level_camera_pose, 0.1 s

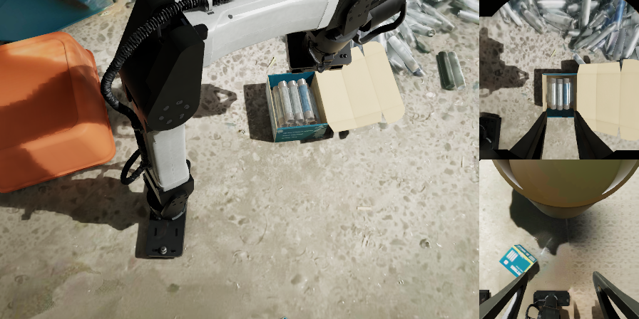R 124 442 -277, 44 90 -1, -2 0 -100, 94. L 125 567 460, -5 92 39, 99 1 11, 40. Camera 750, 0 91 42, 100 0 0
R531611181544590499498500400094 L531642365495592539599501511040

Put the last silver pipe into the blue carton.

done
